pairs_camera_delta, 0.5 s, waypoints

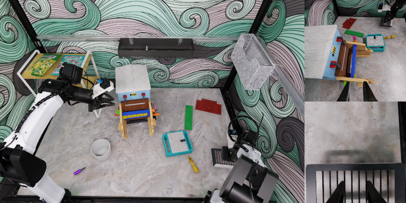R 379 271 877, 5 33 94, 99 9 -9, 34. L -174 1 745, 78 20 59, 20 82 -54, 21. Camera 885, 0 -65 -76

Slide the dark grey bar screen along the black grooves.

R: position x=-1 y=-10 z=-15 rotation rx=-0.2 ry=-0.3 rz=+0.2 grip=-34 | L: position x=+0 y=+0 z=+0 grip=-1
